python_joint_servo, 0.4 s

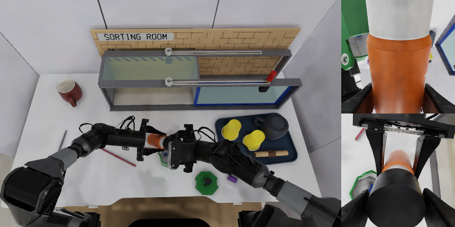R joints 51 78 -55 9 30 -55, 229 -16 182, 38 57 -73, 89 -1 45, 55. L joints -19 94 -46 -84 54 -27, 260 31 125, 6 -88 -46, 92 -13 38, 50. Camera 2 2 868, 45 -1 -89, 0 -100 1
right.servo_j([0.882, 1.354, -0.958, 0.159, 0.519, -0.964])
right.gripper.move(0.055)
left.servo_j([-0.336, 1.645, -0.798, -1.470, 0.947, -0.466])
left.gripper.move(0.050)

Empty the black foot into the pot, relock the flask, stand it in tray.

right.servo_j([0.888, 1.411, -0.961, 0.162, 0.465, -0.963])
right.gripper.move(0.044)
left.gripper.move(0.040)
